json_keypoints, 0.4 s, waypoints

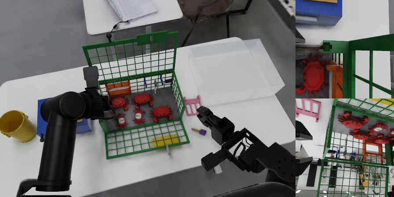R 417 -202 149, 90 33 -29, 25 15 96, 29. L 569 145 76, 40 -2 -92, -5 -100 0, 21. Camera 153 62 863, 46 -11 -88, -24 -97 0
{"right": {"points": [309.0, -242.6, 183.6, 410.5, -206.0, 125.7, 422.8, -198.8, 172.7]}, "left": {"points": [520.6, 147.2, 186.1, 567.7, 124.4, 76.2, 569.9, 165.0, 76.2]}}

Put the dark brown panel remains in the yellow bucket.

{"right": {"points": [309.0, -242.5, 183.7, 410.4, -205.9, 125.8, 422.7, -198.7, 172.2]}, "left": {"points": [532.6, 149.9, 161.2, 579.8, 127.5, 51.4, 581.9, 167.2, 51.4]}}
